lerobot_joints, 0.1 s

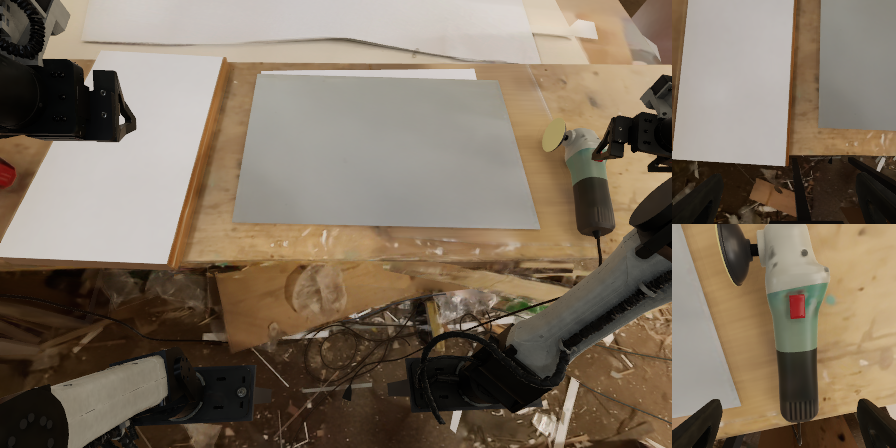R joints -44 120 112 -70 -8 -28, 340 -532 134, 25 -5 -97, -27 -96 -2, 94. L joints 13 76 99 -83 6 12, 279 275 312, 50 1 -86, -2 -100 -2, 94. Camera -11 6 608, 45 -4 -89, -4 -100 2
{"right_j1.pos": -44.3, "right_j2.pos": 120.1, "right_j3.pos": 112.3, "right_j4.pos": -69.9, "right_j5.pos": -7.9, "right_j6.pos": -27.6, "right_grip.pos": 100, "left_j1.pos": 12.6, "left_j2.pos": 76.3, "left_j3.pos": 99.1, "left_j4.pos": -82.8, "left_j5.pos": 5.7, "left_j6.pos": 12.3, "left_grip.pos": 100}

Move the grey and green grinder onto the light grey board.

{"right_j1.pos": -44.8, "right_j2.pos": 123.1, "right_j3.pos": 115.4, "right_j4.pos": -70.1, "right_j5.pos": -7.3, "right_j6.pos": -28.3, "right_grip.pos": 100, "left_j1.pos": 12.6, "left_j2.pos": 76.3, "left_j3.pos": 99.1, "left_j4.pos": -82.8, "left_j5.pos": 5.7, "left_j6.pos": 12.3, "left_grip.pos": 100}
